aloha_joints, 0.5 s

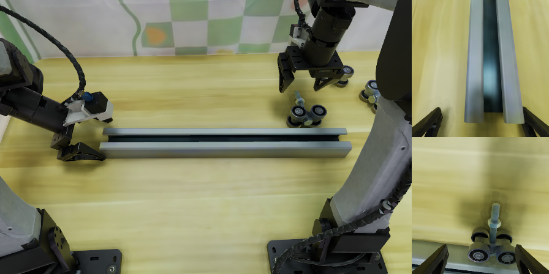R joints -4 108 82 -65 -3 -7, 347 -245 78, 0 5 -100, 5 -100 -5, 79. L joints 16 105 55 -53 41 113, 265 190 26, 0 -68 -74, -100 3 -3, 93. Camera -87 -3 554, 54 -4 -84, -5 -100 2
[0.275, 1.836, 0.955, -0.928, 0.711, 1.977, 1.00, -0.069, 1.880, 1.439, -1.131, -0.053, -0.124, 0.84]

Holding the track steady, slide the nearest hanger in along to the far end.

[0.271, 1.859, 0.939, -0.943, 0.756, 1.990, 1.00, -0.085, 1.918, 1.470, -1.125, -0.005, -0.101, 0.83]
